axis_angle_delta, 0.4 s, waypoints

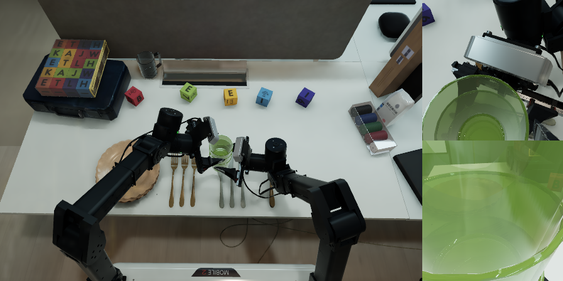R 387 -7 112, 17 97 -15, 99 -17 -1, 67. L 386 4 195, 21 -84 -50, -97 -24 0, 87. Camera -2 4 958, 47 2 -88, 3 -100 -1

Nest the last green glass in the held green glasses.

right position: 0.1 -0.7 -0.1; rotation: -0.68 0.39 -0.62 2.0; gripper: 2.6
left position: -3.9 10.0 1.1; rotation: 0.44 0.45 0.78 14.0; gripper: 8.8
